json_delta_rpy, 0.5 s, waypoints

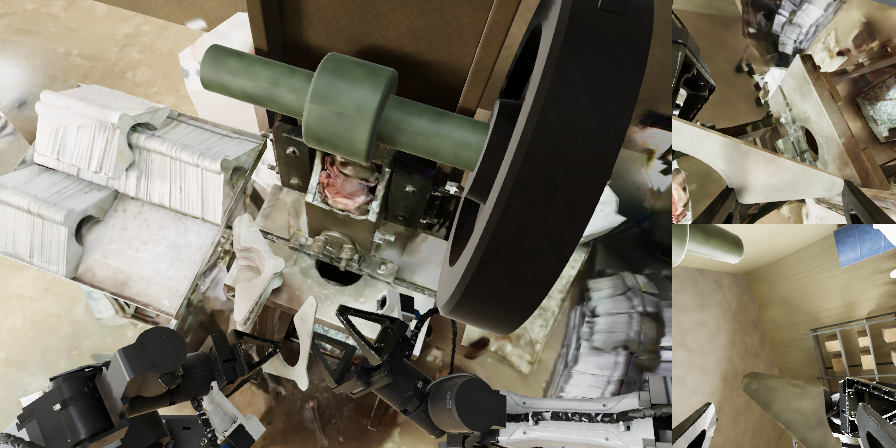R 121 16 288, 53 79 32, -9 42 -90, 93. L 102 109 186, 32 -78 -53, -25 47 -85, 66. Camera -35 10 895, 45 -1 -90, 0 -100 1

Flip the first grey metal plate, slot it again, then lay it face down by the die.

{"right": {"position": {"x": 14.6, "y": 28.0, "z": 18.5}, "rotation": {"roll": 1.7, "pitch": -0.4, "yaw": 0.3}}, "left": {"position": {"x": 1.2, "y": 0.7, "z": 2.6}, "rotation": {"roll": -0.5, "pitch": -0.7, "yaw": 0.4}, "grip": 0.59}}
